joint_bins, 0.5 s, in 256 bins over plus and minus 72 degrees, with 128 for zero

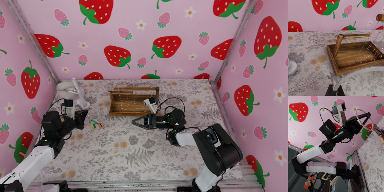R joints 25 95 34 76 -66 78, 259 -17 237, -2 99 10, 42 10 -90, 23. L joints 0 64 28 16 26 -4, 349 233 190, 85 -43 -31, -38 -90 22, 6. Camera -120 -48 883, 63 -2 -78, -2 -100 0

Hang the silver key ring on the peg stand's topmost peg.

128 128 128 128 128 128 66 129 136 143 112 100 120 4
